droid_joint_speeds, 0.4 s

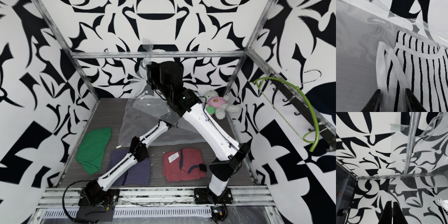R joints 41 103 121 -17 10 94, 432 18 509, 86 51 1, -3 7 -100, 1. L joints -44 181 179 -38 -33 -50, 564 -112 21, 83 -4 -55, 18 -92 34, 33. Camera -54 -57 801, 63 -1 -78, -1 -100 0

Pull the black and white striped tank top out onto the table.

[0.00, 0.00, 0.00, 0.00, 0.00, 0.00, 1.00, 0.00, 0.00, 0.00, 0.01, 0.00, 0.00, 1.00]
